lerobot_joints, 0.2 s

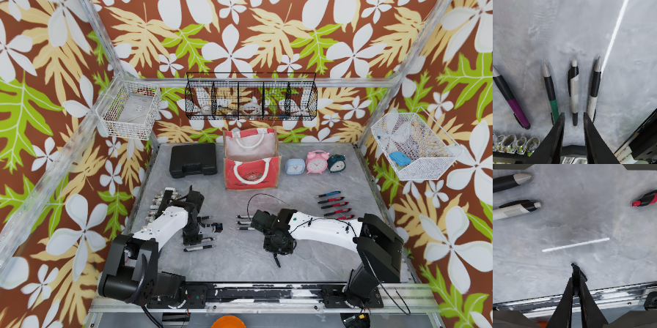R joints 60 99 64 -56 1 71, 149 -52 54, -1 -2 -100, -20 -98 2, 9. L joints -11 81 41 -51 0 70, 199 265 37, -1 0 -100, -99 -15 1, 22. Camera -105 63 901, 62 0 -78, 0 -100 0
{"right_j1.pos": 59.8, "right_j2.pos": 98.5, "right_j3.pos": 64.2, "right_j4.pos": -56.0, "right_j5.pos": 0.9, "right_j6.pos": 71.2, "right_grip.pos": 9, "left_j1.pos": -11.1, "left_j2.pos": 80.6, "left_j3.pos": 41.3, "left_j4.pos": -51.1, "left_j5.pos": -0.3, "left_j6.pos": 70.2, "left_grip.pos": 24}

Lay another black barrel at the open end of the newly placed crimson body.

{"right_j1.pos": 43.9, "right_j2.pos": 89.1, "right_j3.pos": 54.6, "right_j4.pos": -55.2, "right_j5.pos": 0.3, "right_j6.pos": 78.7, "right_grip.pos": 3, "left_j1.pos": -11.1, "left_j2.pos": 80.6, "left_j3.pos": 41.3, "left_j4.pos": -51.1, "left_j5.pos": -0.3, "left_j6.pos": 70.2, "left_grip.pos": 25}
